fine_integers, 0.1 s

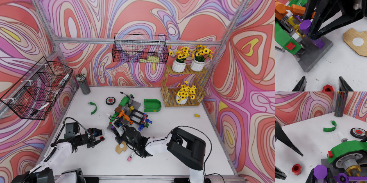R 269 147 113, 57 78 -25, 81 -59 1, 17. L 241 219 80, 47 -71 -53, -88 -31 -35, 47. Camera -90 15 818, 70 -1 -72, 0 -100 2
26887,14683,11325,-18894,-9640,-14730,1653,24061,21929,7967,19261,-16570,13480,4661

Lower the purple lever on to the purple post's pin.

26968,14769,11203,-18875,-9578,-14781,0,24068,21929,7971,19246,-16594,13483,4774
